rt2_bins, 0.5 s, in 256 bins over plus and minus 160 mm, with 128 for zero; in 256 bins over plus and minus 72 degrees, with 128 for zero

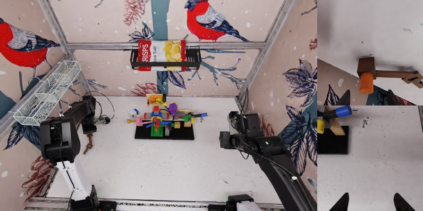R 249 -287 214, 60 0 -80, -1 -100 0, 59. L 379 438 73, 8 37 -92, -87 -42 -25, 48. Camera -120 -6 802, 70 4 -72, 3 -100 -2

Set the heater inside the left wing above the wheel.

0 128 128 128 128 128 128 89 127 132 118 128 129 128 123
